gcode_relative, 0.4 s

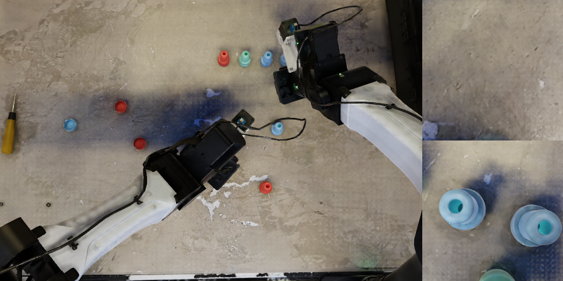R 442 -163 37, 44 13 -89, 30 -96 1, 16. L 287 -18 19, 35 -33 -88, -70 -71 -1, 31. Camera 155 11 752, 21 -1 -98, -2 -100 1

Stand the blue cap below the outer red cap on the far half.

T1 G91 G1 X17.1 Y5.4 Z23.6 A1.1 B-4.7 C-0.1 S29.6
T2 G91 G1 X0.0 Y0.0 Z0.0 A0.0 B0.0 C0.0 S16.5
